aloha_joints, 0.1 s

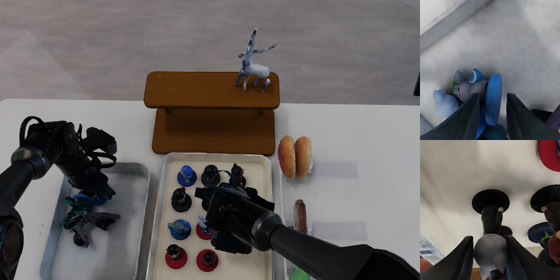R joints 50 119 -84 -36 50 -98, 363 -16 60, 49 -9 -86, 18 98 0, 25. L joints 0 112 -76 -6 58 37, 373 289 48, 0 -9 -100, -55 -83 7, 23. Camera 5 -12 866, 52 7 -85, 6 -100 -4
[0.000, 1.959, -1.334, -0.109, 1.017, 0.648, 0.23, 0.873, 2.083, -1.471, -0.636, 0.870, -1.703, 0.25]

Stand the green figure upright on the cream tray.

[0.000, 1.957, -1.331, -0.119, 1.005, 0.655, 0.00, 0.873, 2.083, -1.471, -0.636, 0.870, -1.703, 0.41]
